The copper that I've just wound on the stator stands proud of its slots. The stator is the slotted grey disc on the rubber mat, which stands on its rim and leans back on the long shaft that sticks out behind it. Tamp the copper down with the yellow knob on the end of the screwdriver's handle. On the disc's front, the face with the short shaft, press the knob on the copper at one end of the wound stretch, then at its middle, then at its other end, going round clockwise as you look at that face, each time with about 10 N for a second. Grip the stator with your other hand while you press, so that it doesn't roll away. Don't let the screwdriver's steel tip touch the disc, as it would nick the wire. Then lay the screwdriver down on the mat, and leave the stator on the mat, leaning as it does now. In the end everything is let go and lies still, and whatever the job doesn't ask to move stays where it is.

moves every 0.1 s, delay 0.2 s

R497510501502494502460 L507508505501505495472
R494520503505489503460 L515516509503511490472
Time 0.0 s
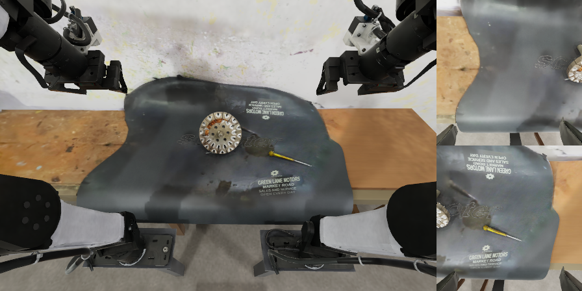C551 R573567348499588547600501500092 L435567348501588548600498501092

R488530504509481506474 L526525515505518484487
R483532503512475507493 L533528517507523479500
R479535502514470509500 L538528517509526476500
R476537503515467509500 L541527517510528474500
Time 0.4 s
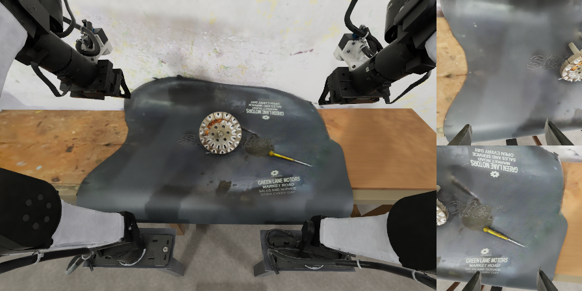C551 R572577349492587549599504510047 L439575352514587548599489492065

R475537503515466510500 L542527517510529473500
R474535504516465510500 L542528518509529472500
R476534505518465510500 L541528517509529472500
R477537506518465511500 L541526517510529472500
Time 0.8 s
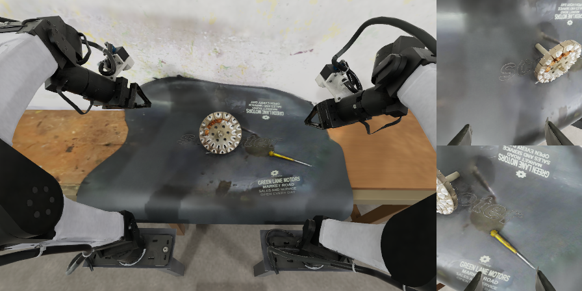C551 R568593350470580552592510538046 L449587358545576546589468466065

R478538505517465511500 L541525516512529472500
R479537505518466511500 L540524515513528471500
R481535505521466511500 L542524513513528471500
R484536505522467511500 L541523513514528471500
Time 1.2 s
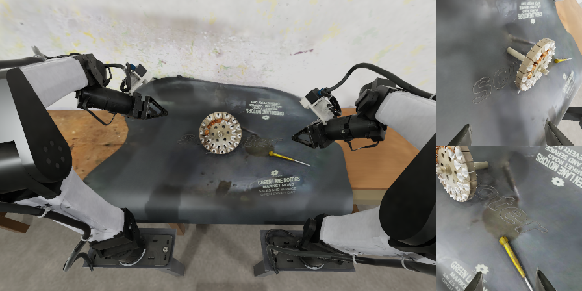C551 R562610351445570546574514566046 L459600364573559534566450444065

R487533505522469510500 L538520514516526471500
R490530506523472509500 L534515518520524472500
R495520509521480506500 L527510519523516479500
R500512513520488503500 L521510520526508486500
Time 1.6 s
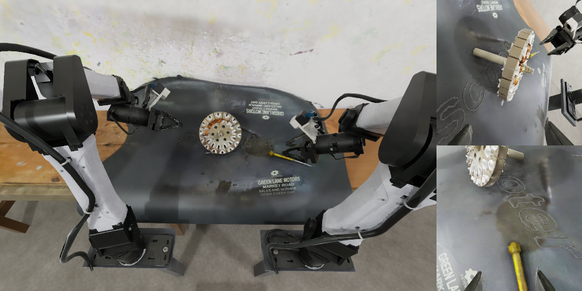C551 R557626350424557531547516587046 L471613366593535509532433433064

R503501513516495501500 L513499515521503491500
R504495513511498501500 L508493512513500494500
R504493511508500502500 L504494510509499495500
R504493511506501502500 L503495508505499496500
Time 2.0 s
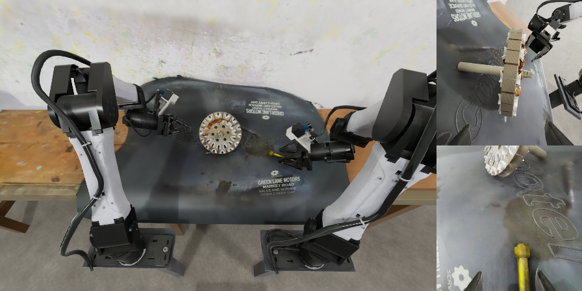C551 R555633349418551525533507594046 L477618368597523502515441421064

R504493511506501502500 L503495506504499496500
R504493510505501502500 L503495507504499497500
R504494509504501501500 L503496506503499497500
R502496506 L502498504
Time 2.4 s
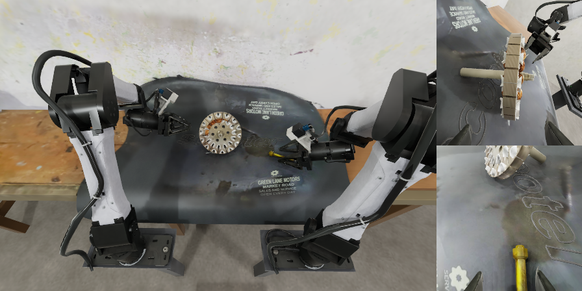C551 R556633350418550526533504594046 L477617369598521503515444418064

R501498503 L501499503
R501499502
hold
hold
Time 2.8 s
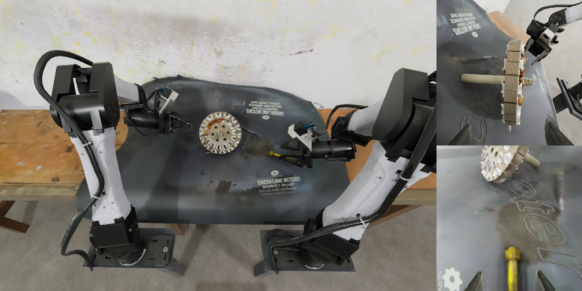C551 R556631352417548528533502594046 L478616370598519504514445418064

hold
hold
R503507500 L505500499499501501491
R505514500500501500500 L510500498499502501491
R504517500 L515501497497501500495
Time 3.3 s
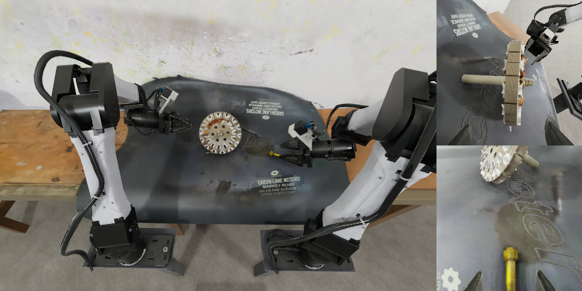C551 R556631352417548529534502594046 L478616371598519504514446417062

R501515498 L517501496496500500500
R498511496 L516498493492499500500
R498510495 L515492492491499499500
R497509494 L511488493493498499500
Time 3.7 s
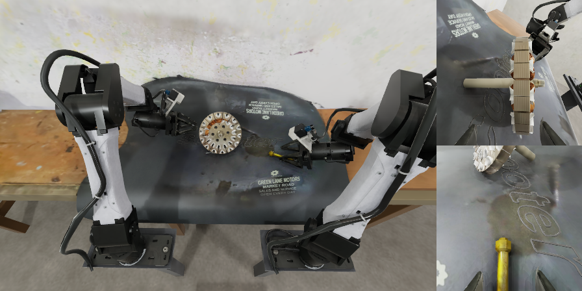C551 R558636354418548530535500594046 L483620372598519503512450414055

R497509494 L509488493493498499500
R496507493 L506489493493498499500
R496506492 L505489493494499499500
R496504492498499501460 L503489493495499500500
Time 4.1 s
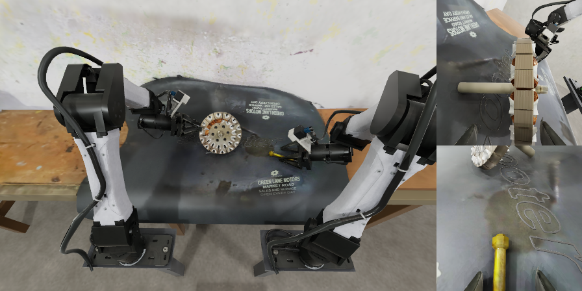C551 R559638354418548531535500594046 L486621372598519503512449415055

R496503492497499501460 L501489494497499500500
R496503492498500501477 L500489494
R497503493498500501490 L500489494
R496503492497500501490 L500490494
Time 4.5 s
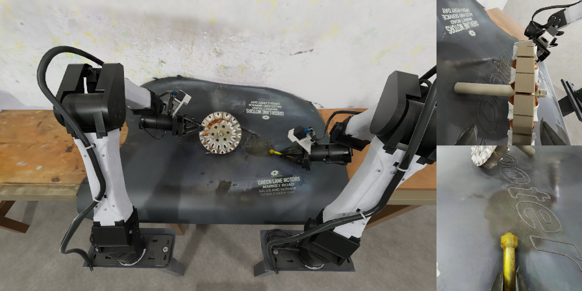C551 R559638354418548531535500594010 L487621372598519502513445418055

R496503492497500501490 L500491497
R496503492 L500495498
R496503493
R496503494
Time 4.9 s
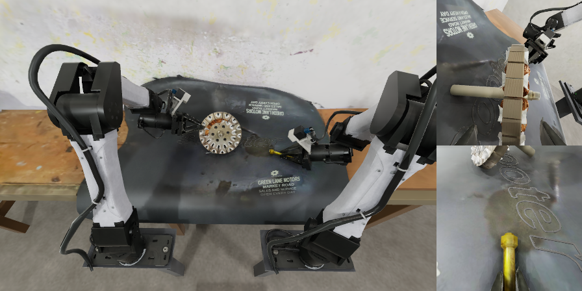C551 R559638354418548531535500594010 L488618371598519503513445418055

R497503494
R497503494
R497503495
R498503496
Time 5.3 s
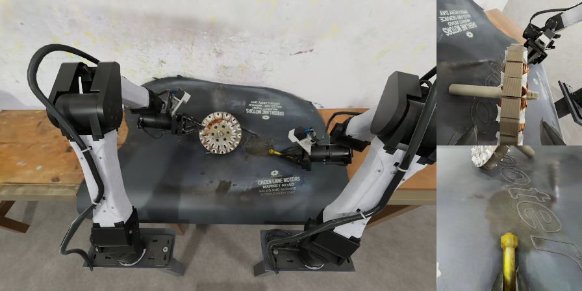C551 R558638354417547531535500594010 L488618370598519503513444418055

R500503497
R501503497
R501503498
R500502498
R500501498
R501501498
R501501499
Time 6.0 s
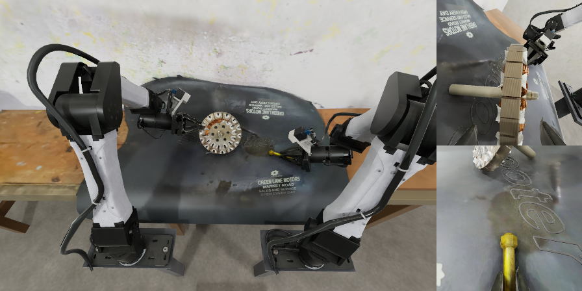C551 R558638353417546531536501593010 L488618370598519503513444418055

hold
R498492499 L500500500500500500460
R496483499500500500490 L500500500500500500460
R486472500501505497490 L500500500500500500467
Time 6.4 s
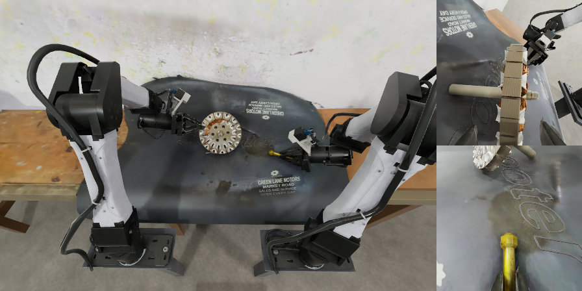C551 R558638353417547531536502593010 L488618370598519503513444418044

R477463503503509495490 L500501501500500500482
R461452504502517493490 L500501501500500500483
R451449503499524493490 L500501501500500500483
R443453497493530495490 L500501501
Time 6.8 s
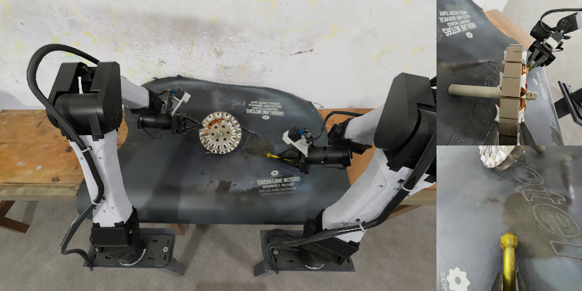C551 R553634349424556533539498592010 L488618370598519503513444418018

R442460496489534495490 L499501501
R444467498488538494490 L500501501
R447469502491541491490 L500501501
R450468507495543489490 L500500501
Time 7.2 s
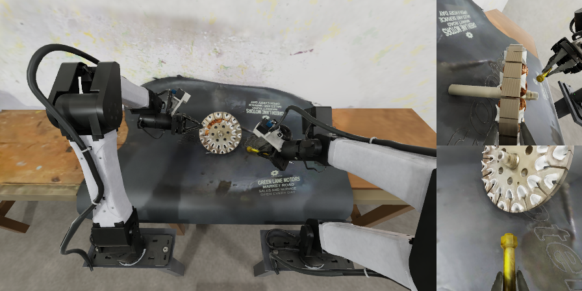C551 R532621344442568545554490584010 L488618370598519503513444418018

R449457517502544488490 L500500501
R444455524506544489490 L500500501
R439457525509542491490 L499500501
R442465532511536496490 L500501501
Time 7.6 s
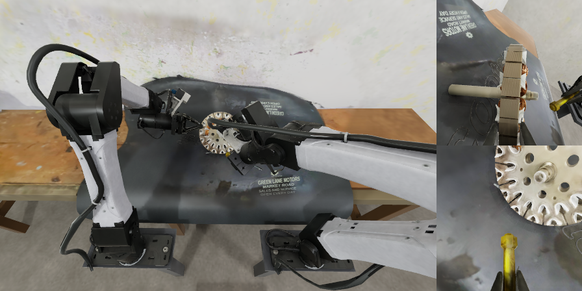C551 R514619338476585547572483567010 L488618370598519503513444418018

R445473536511529501490 L500500501
R461483536509520506490
R470490533508511509490
R480490522505505509490
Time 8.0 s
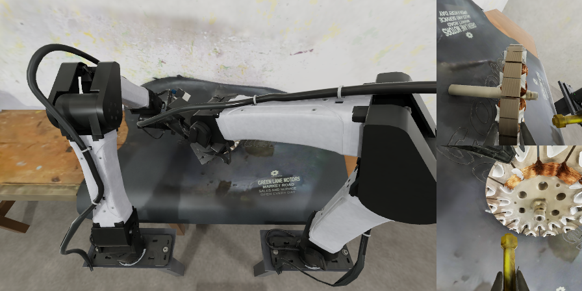C551 R500615344508584554585466540010 L488618370598519503513444418018

R480487515504501509490
R482485513503501509490
R482485512503500509490
R482485512503500509490
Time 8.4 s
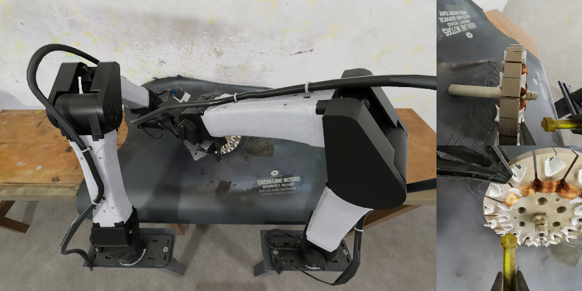C551 R497616347512582555587464535010 L488618370598519503513444418018

R482486512503500509490
R485489508502500507490
R491495504500499504490
R494499501
R496501500
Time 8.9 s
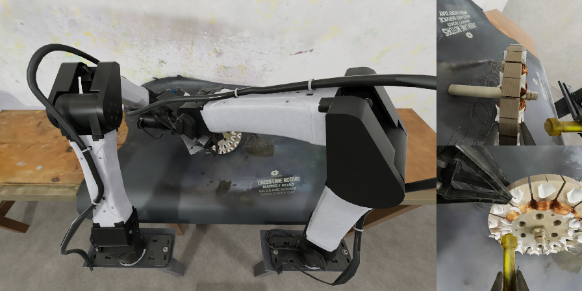C551 R494612350507581558589468533010 L488618370598519503513444418018

R497500499
hold
hold
hold
